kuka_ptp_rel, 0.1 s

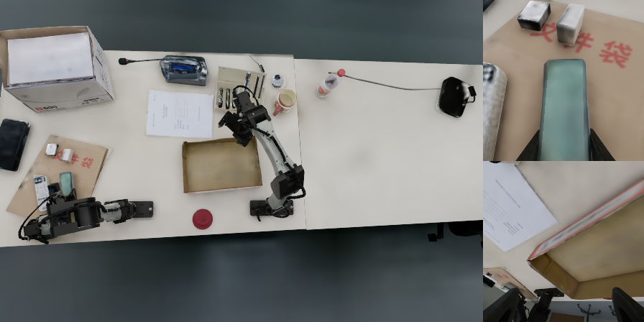R joints 25 104 96 -76 -20 63, 301 -104 173, -5 36 -93, -60 -76 -26, 93. L joints 102 94 38 -37 48 94, 74 549 29, 73 13 -67, 17 -98 0, 43. Camera 9 8 1331, 15 -14 -98, -1 -99 14

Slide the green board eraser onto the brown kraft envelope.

R: GRIP(93.9)
L: GRIP(0.0)
